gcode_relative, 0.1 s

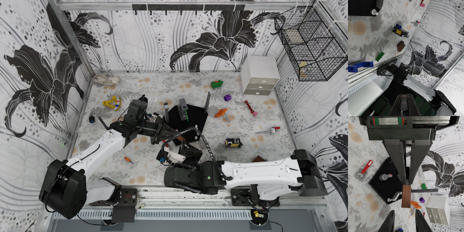R 150 8 220, 87 20 -45, 49 -36 79, 29. L 213 43 201, 0 -92 -40, 45 -36 82, 5. Camera -125 39 903, 52 1 -86, 0 -100 -1

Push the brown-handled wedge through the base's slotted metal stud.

T1 G91 G1 X0.0 Y0.0 Z0.0 A0.0 B0.0 C0.0 S29.9
T2 G91 G1 X-0.1 Y-0.3 Z-0.3 A0.0 B0.0 C0.0 S0.0
